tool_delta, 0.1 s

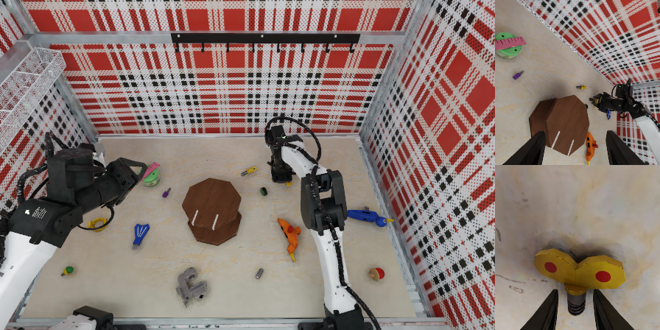R 127 855 646, 5 97 25, 5 24 -97, 35. L -270 558 430, 32 52 79, 67 -72 20, 55. Camera 876, 0 77 64, 100 -1 0

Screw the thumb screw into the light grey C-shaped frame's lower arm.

R500500500500500500465 L500500500500500500501
